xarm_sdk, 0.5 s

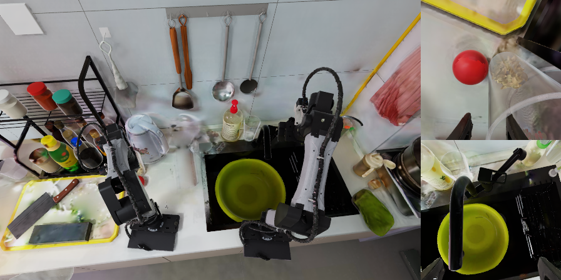R 271 -279 328, 49 -1 -87, -3 -100 0, 93. L 197 345 123, 9 4 -100, 86 50 10, 35. Camera -194 -8 957, 56 3 -83, 7 -100 1
right.set_servo_cartesian([270.7, -278.6, 327.8, 179.9, -29.3, -1.5])
right.set_gripper_position(850)
left.set_servo_cartesian([196.7, 345.1, 123.1, 174.5, 0.4, 120.1])
left.set_gripper_position(321)

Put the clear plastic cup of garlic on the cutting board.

right.set_servo_cartesian([270.8, -278.5, 327.9, 179.9, -29.3, -1.5])
left.set_servo_cartesian([197.2, 345.4, 122.1, 174.8, 0.3, 120.1])
left.set_gripper_position(272)
